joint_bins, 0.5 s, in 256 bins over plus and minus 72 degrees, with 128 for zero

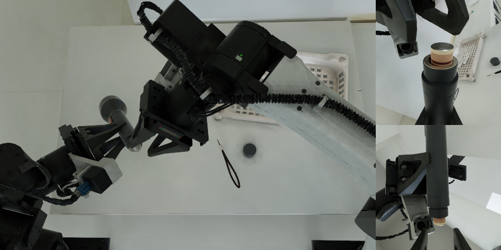R joints 53 110 117 -74 -43 68, 163 99 272, -37 64 -68, -23 -77 -60, 30. L joints -13 28 13 6 43 52, 203 146 206, 55 -83 -11, -62 -32 -71, 21. Camera 1 4 853, 31 5 -95, 1 -100 -5

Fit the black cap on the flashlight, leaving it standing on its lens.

129 109 117 130 160 118 113 125 134 129 137 126 119 0
